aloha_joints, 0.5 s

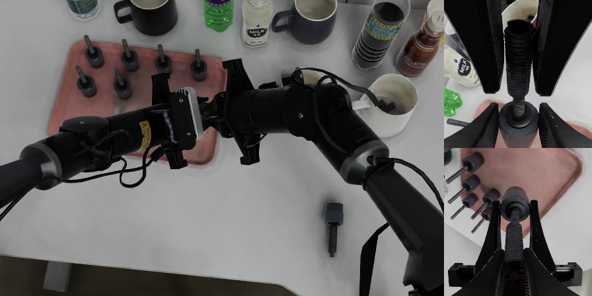R joints 33 104 -81 30 42 80, 343 24 199, 24 59 -77, -83 -29 -47, 13. L joints -27 97 -50 68 -16 -19, 367 47 141, 54 -60 -59, -84 -29 -46, 32. Camera 21 -26 950, 34 4 -94, 12 -99 0
[-0.479, 1.701, -0.874, 1.190, -0.283, -0.338, 0.32, 0.582, 1.813, -1.414, 0.519, 0.729, 1.404, 0.13]

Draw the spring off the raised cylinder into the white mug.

[-0.397, 1.759, -0.818, 0.830, -0.392, -0.227, 0.22, 0.364, 1.636, -1.373, 0.221, 0.888, 1.468, 0.00]
